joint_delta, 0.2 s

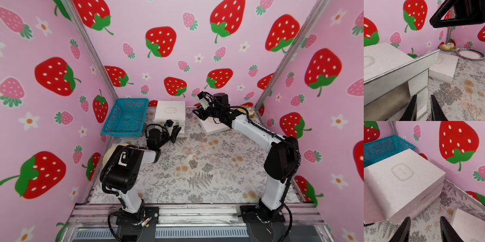R joints 27 113 98 -14 -17 -10, 497 -4 241, 62 64 -46, 72 -69 1, 41. L joints -15 103 40 58 30 3, 425 107 156, 71 -70 -9, -70 -71 0, 19. Camera -51 89 798, 64 -1 -77, -1 -100 0

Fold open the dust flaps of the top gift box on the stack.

R512596635443485494499 L509521510513508503500
